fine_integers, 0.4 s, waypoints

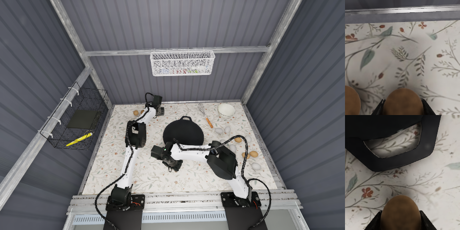R 189 41 32, 14 -12 -98, -52 -85 3, 41. L 626 154 25, 59 -2 -81, -4 -100 0, 41. Camera -132 45 890, 64 0 -77, -2 -100 -2
18857,4132,3177,29410,-8247,2611,4067,62605,15445,2505,29761,-637,9656,4069

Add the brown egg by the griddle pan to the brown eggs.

18451,4622,2551,29650,-8072,2494,3728,62987,16273,2361,29838,-245,9763,3670
